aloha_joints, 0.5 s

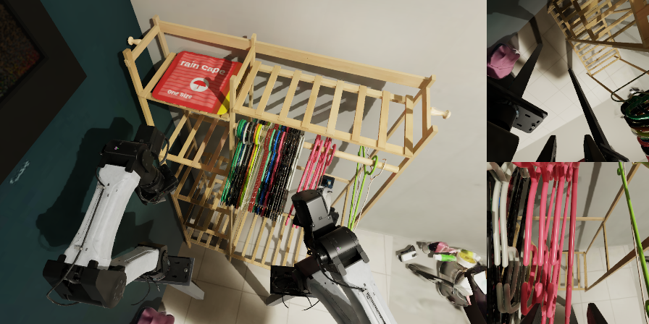R joints 30 33 46 -66 30 34, 177 -224 212, 70 -17 -70, -24 -97 0, 39. L joints -5 66 72 -91 6 -48, 171 198 220, 9 -11 -99, 67 -73 14, 26. Camera -121 -35 921, 51 3 -86, 8 -100 1
[-0.079, 1.149, 1.259, -1.585, 0.105, -0.837, 0.27, 0.522, 0.574, 0.795, -1.156, 0.519, 0.590, 0.42]

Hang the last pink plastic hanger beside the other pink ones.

[-0.079, 1.149, 1.259, -1.585, 0.105, -0.837, 0.28, 0.526, 0.570, 0.815, -1.193, 0.537, 0.606, 0.42]
